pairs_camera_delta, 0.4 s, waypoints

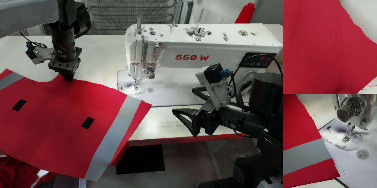R 116 19 504, -72 -25 65, 66 -54 52, 92. L -235 -55 648, -17 63 76, 13 -75 65, 9. Camera 530, 6 -64 -76

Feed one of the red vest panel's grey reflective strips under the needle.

R: rotation rx=-0.1 ry=+0.0 rz=+0.1 | L: position x=+5 y=+8 z=+2 rotation rx=-1.0 ry=+0.3 rz=+0.3 grip=-9
